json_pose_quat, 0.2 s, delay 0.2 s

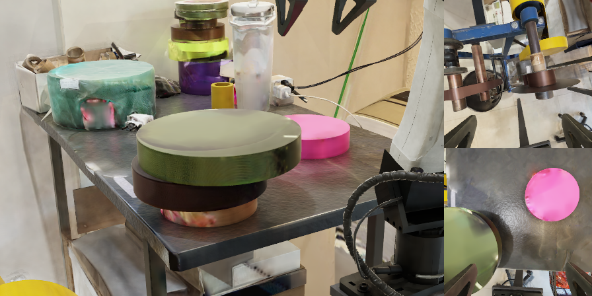R 267 -379 234, 42 7 -91, 1 -100 -7, 94. L 277 327 232, 45 -13 -89, -22 -97 3, 94. Camera -459 160 350, 84 -44 -32, -48 -88 -3
{"right": {"position": [0.267, -0.379, 0.234], "rotation": [0.035, -0.976, 0.005, -0.213], "gripper": 0.094}, "left": {"position": [0.277, 0.327, 0.232], "rotation": [0.043, 0.965, -0.104, 0.235], "gripper": 0.094}}

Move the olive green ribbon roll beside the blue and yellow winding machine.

{"right": {"position": [0.264, -0.366, 0.226], "rotation": [0.080, -0.971, 0.027, -0.225]}, "left": {"position": [0.284, 0.272, 0.232], "rotation": [0.108, 0.935, -0.187, 0.282]}}
